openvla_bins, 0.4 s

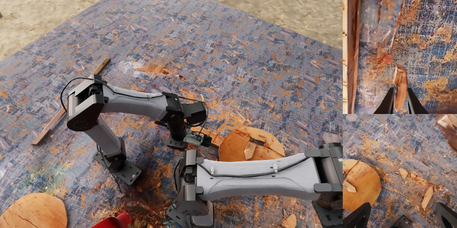R 359 207 530, 43 44 79, 15 82 -55, 92. L 42 126 863, 17 62 77, -30 78 -55, 19. Camera 844, 0 -57 -82

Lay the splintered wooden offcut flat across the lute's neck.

128 128 128 128 128 128 255 106 103 142 127 104 94 0
